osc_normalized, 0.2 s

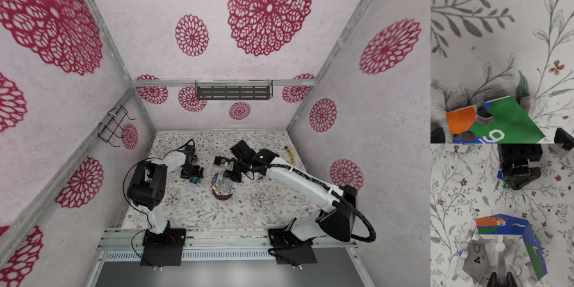R 238 8 199, 12 53 -84, 98 -22 0, 9. L 310 184 26, -3 -23 -97, -10 -97 23, 93. Camera -56 59 799, 64 0 -77, 0 -100 0

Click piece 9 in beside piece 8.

[0.000, 0.000, 0.000, 0.000, 0.000, 0.000, 1.00, 0.000, 0.000, 0.000, 0.000, 0.000, 0.000, -0.13]
